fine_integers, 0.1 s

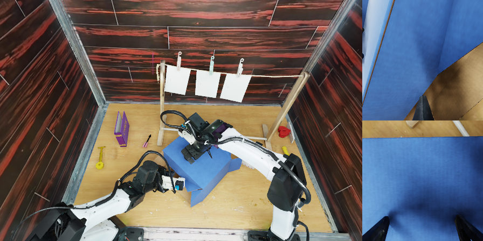R 315 11 159, 23 24 -94, 70 -71 0, 91. L 244 101 91, 57 -59 -57, -70 1 -72, 0. Camera -101 53 893, 63 2 -78, 3 -100 0
31513,1056,15887,-27504,-11293,-4677,9075,24389,10142,9051,-16088,21438,-13971,0

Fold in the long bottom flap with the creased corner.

30068,-371,13702,-28101,-11520,-2985,9102,24846,9570,10710,-15947,21026,-14665,51
